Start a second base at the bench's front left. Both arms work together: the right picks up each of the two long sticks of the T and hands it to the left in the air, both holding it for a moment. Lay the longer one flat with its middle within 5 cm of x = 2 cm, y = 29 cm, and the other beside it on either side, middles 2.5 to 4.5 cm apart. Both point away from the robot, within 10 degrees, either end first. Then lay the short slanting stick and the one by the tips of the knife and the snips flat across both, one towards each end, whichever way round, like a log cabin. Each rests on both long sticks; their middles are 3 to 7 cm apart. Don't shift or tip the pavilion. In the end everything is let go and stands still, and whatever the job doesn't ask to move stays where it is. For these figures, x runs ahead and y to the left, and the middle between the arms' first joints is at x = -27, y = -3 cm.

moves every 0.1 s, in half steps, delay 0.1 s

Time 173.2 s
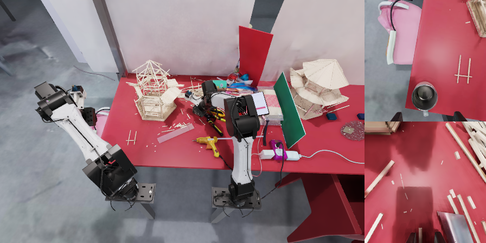C556 R518712413461585536557492582020 L408656357494588547599501512049

R501526485494500499500
R501526485494500499500
R501526483494500499500
R501526485494500499500
R501526485494500499500
R501526485494500499500
R501526485494500499500
R501526485494500499500
R500526482494500499500
R499524479493500497500
R499526475493500497493
R501526474491502496493
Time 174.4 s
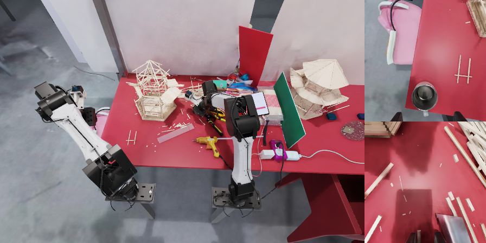C556 R518712414460584537557491582018 L408656357494588547599501512049

R501526474491502496492
R503524475490502493500
R505524476490502493500
R507524477491504491500
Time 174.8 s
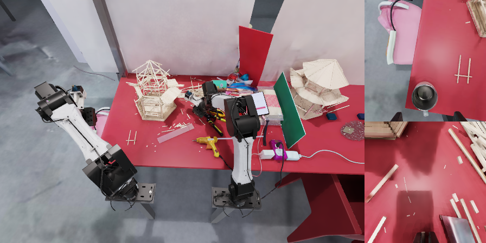C556 R517713413458583537556492582009 L408656357494588547599501512049

R507524477491504491500
R507524477490504493500
R507524477490504493500
R507524477490504493492
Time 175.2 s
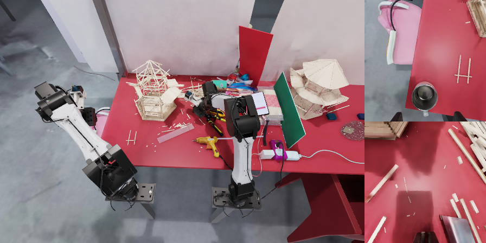C556 R517713413458583537556492582009 L408656357494588547599501512049

R507524477490504493492
R509522480491504491500
R509520480491504491500
R509506482491504491500
R507494486491504491499
R505476485491504491499
R503456488491504491499
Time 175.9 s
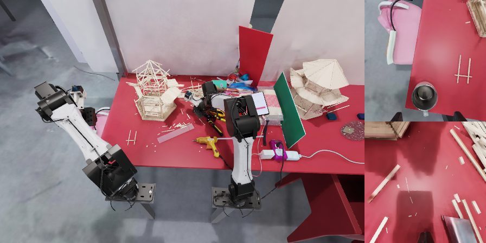C556 R517713413458583537556492582002 L408656357494588547599501512049

R502446490494504495499
R498436490
R495436497
R492438503506502501499
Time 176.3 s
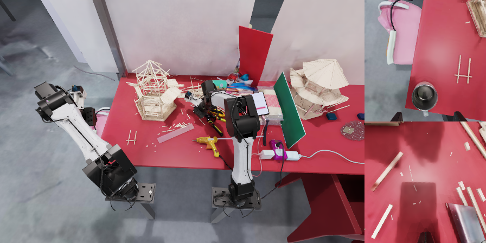C556 R519713410462587531557496582002 L408656357494588547599501512049

R489438508510502502499
R488436512512502503499
R487436514512502503499
R487438514512502503499
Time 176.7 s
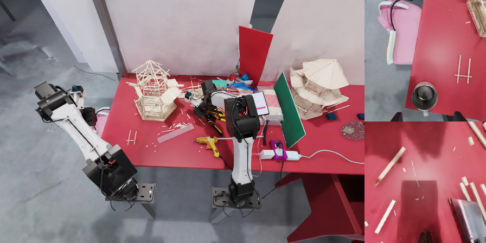C556 R519713409463588529557496582002 L408656357494588547599501512049

R487438514511500505499
R487438514511500505499
R487436514511500505499
R486436515513500506499
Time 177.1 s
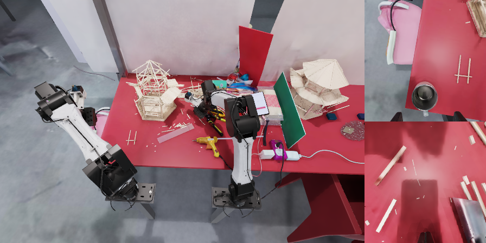C556 R519713409464589529557497582002 L408656357494588547599501512049

R488438516514500504499
R488438516514500504499
R488438516514500504499
R488438516514500504499
R488438516514500504499
R487438518514500504499
R488442516513500506499
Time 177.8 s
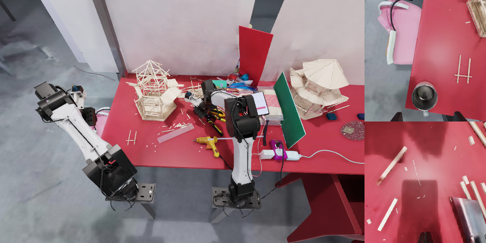C556 R519711409464588529557496582002 L408656357494588547599501512049

R490458513509502504499
R494478504
R495486502
R495486502
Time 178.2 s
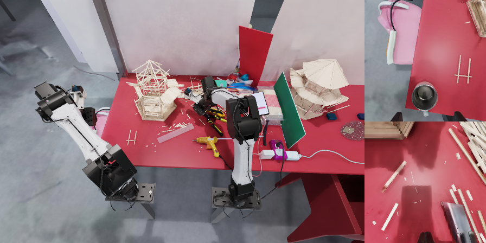C556 R518706410463587533557494582002 L408656357494588547599501512049

R496486503
R496486503
R496486503
R496486503
R505480498
R512476493
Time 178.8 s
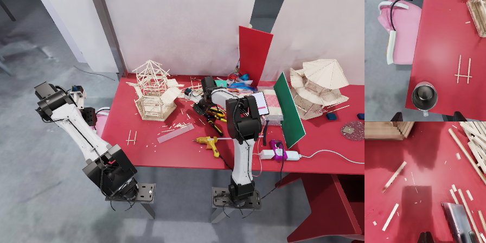C556 R518706410463587533558494581002 L408656357494588547599501512049

R512468470504496502499
R511468445504494502499
R495478422502488501499
R480486415502484501499
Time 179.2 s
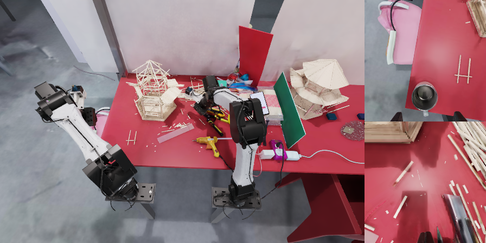C556 R519700406462586535558492581002 L408656357494588547599501512049

R468494423502482501499
R456502424502480501499
R451504430504480502499
R450504432504480502499
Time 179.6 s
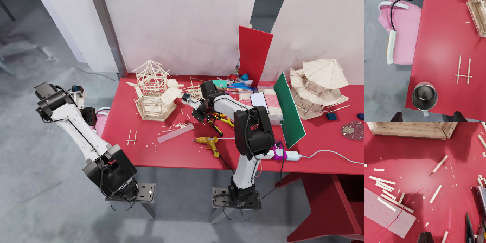C556 R514697393459585533551492586002 L408656357494588547599501512049

R442504439504478502499
R437504446504478502499
R442508455501482503499
R437512461499482502499
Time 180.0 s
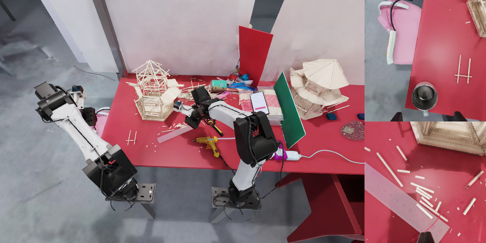C556 R505696383455585529541491591002 L408656357494588547599501512049

R434512466498482499499
R435510474498484499499
R428510484498484499499
R425516491496486498499
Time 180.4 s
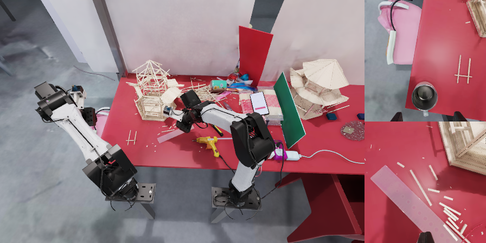C556 R492694376451584524529490595002 L408656357494588547599501512049

R428526493494488495499
R424528493494488495499
R425528495492488494499
R423528499494488495499
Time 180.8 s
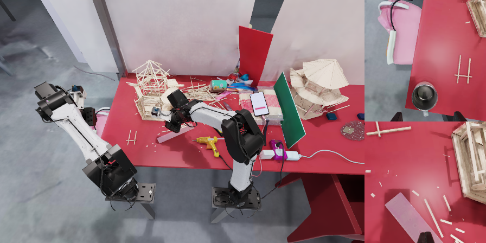C556 R479694374449584520521490597002 L408656357494588547599501512049

R421532498492488494499
R421536498493488492499
R423540499493490492499
R423544499493490492499
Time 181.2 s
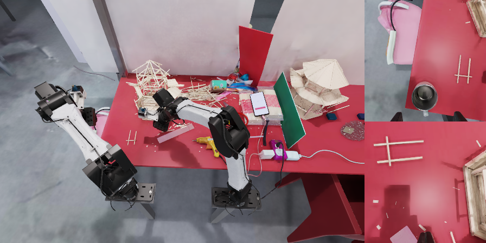C556 R464693375447583515513490599002 L408656357494588547599501512049

R424548497493490492499
R426548498494490490499
R430552498494492490499
R439554498494494490499
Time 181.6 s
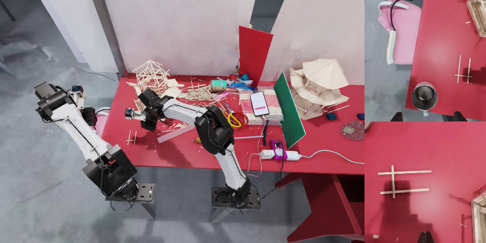C556 R450695375446584511506490599002 L408656357494588547599501512049

R451556497494494490499
R463556498492496489499
R477552498492498489499
R483550499494498490499
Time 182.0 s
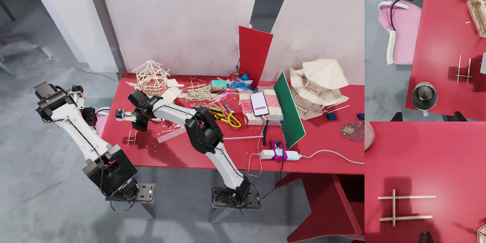C556 R440697375446584509502490600002 L408656357494588547599501512049

R486550498493498492499
R486550498494498493499
R486552498494498493499
R486552496494498493499
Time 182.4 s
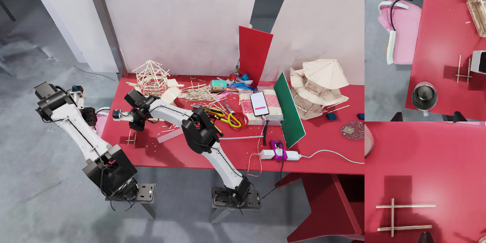C556 R437698375447584508501491600002 L408656357494588547599501512049

R484550497494498493499
R486550498494498493499
R490548498494498493499
R497548496494500493499
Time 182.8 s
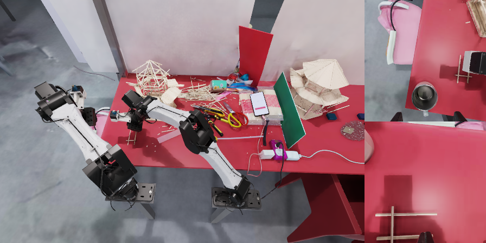C556 R434699375446584508500491600002 L408656357494588547599501512049

R502546496494500493499
R503546499494500493499
R503546499494500493499
R503546499494500493499
R503544499494500493499
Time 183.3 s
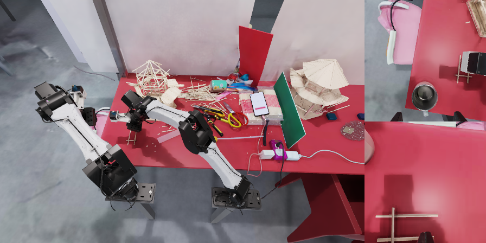C556 R434699375447584507499491600002 L408656357494588547599501512049

R501546498494500493499
R503540499496500494499
R503530499
R500524500
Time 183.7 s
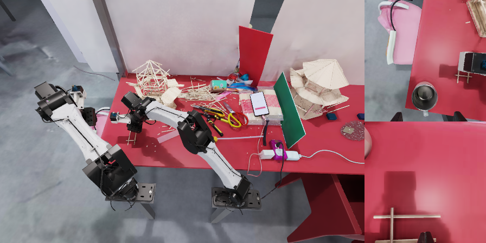C556 R434702375448585506499492600002 L408656357494588547599501512049

R500524500
R500524500
R500524500
R502524501
R500522500
R500518500
R500512500
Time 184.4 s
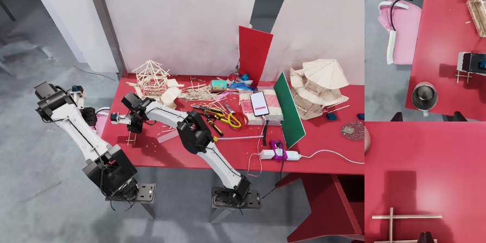C556 R434703374449586506499493600002 L408656357494588547599501512049

R500510500
R500510500
R500510500
R500510500
R500510500
R500510500
R500510500
R500510500
R501508498
R501506498
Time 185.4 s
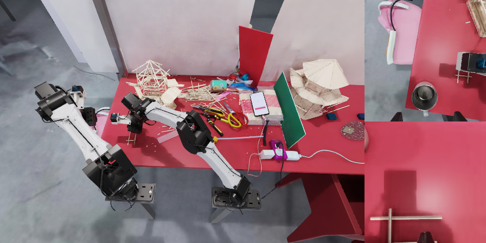C556 R434704375449586506499493600002 L408656357494588547599501512049

R501504498
R503504499
R503504499
R498510499
R492514498
R483520499
R478518500
R476508504
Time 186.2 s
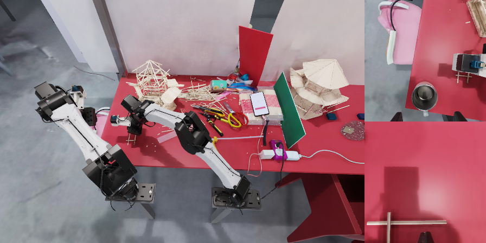C556 R433708374450587505499494600002 L408656357494588547599501512049

R482496505
R487494505
R489496504
R489502504
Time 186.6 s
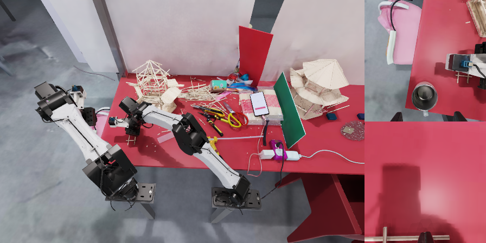C556 R430710374450586505499493600002 L408656357494588547599501512049

R489500504
R492498503
R494496504
R496496505
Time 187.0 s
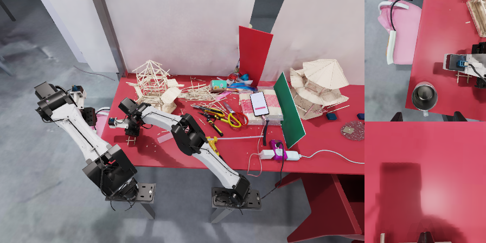C556 R429712374450587505499494600002 L408656357494588547599501512049

R496496503
R496496503
R497496501
R497496501
R497496501
R497496501
R497496501
R499496502
R499496502
R499496502
R499496502
R499496502
R499496502
hold
R499496502
R499496502
R499496502
hold
hold
R499496502
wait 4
R499496502500500500514
R499496502500500500507
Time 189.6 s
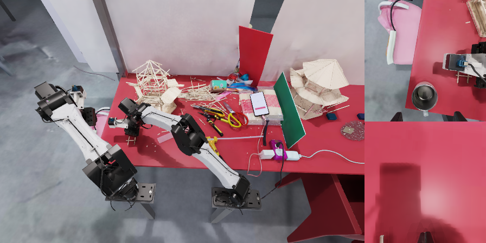C556 R429711374450586505499493600003 L408656357494588547599501512049

hold
R504506497
R505508498
R505508498
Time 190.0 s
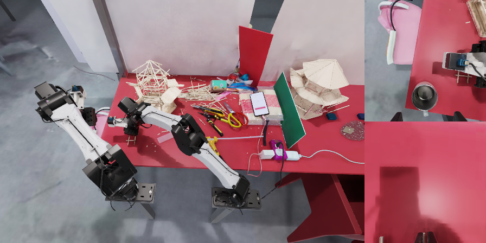C556 R428710375448585506499492600007 L408656357494588547599501512049

R505508498
R505506498497500496508
R505504498499500497508
R511486496499500497506
R517468497
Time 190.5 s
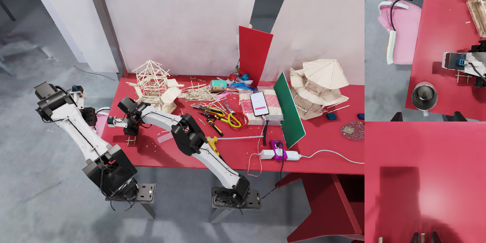C556 R428710375449586506499492600014 L408656357494588547599501512049

R532444493497504496512
R546416491496506498511
R577386479495514497530
R600364468495520497525
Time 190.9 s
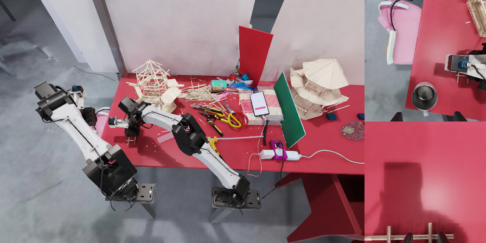C556 R432709372452588504500496600031 L408656357494588547599501512049

R619362464495526497513
R625372464496528500500
R600412470496524500500
R572448479496518498500
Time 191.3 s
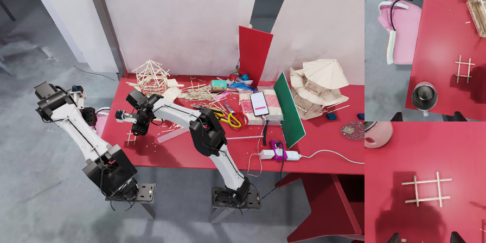C556 R448690366453588506510498599050 L408656357494588547599501512049

R545474488496512498500
R536488489497508496500
R536482490497506496500
R535470492500506500500
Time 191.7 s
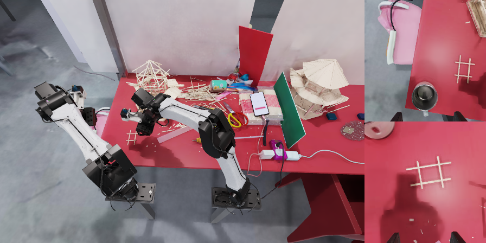C556 R453688364455589507515500599050 L408656357494588547599501512049

R534462494502506501500
R535462492502506501500
R529468494502506501500
R527476495
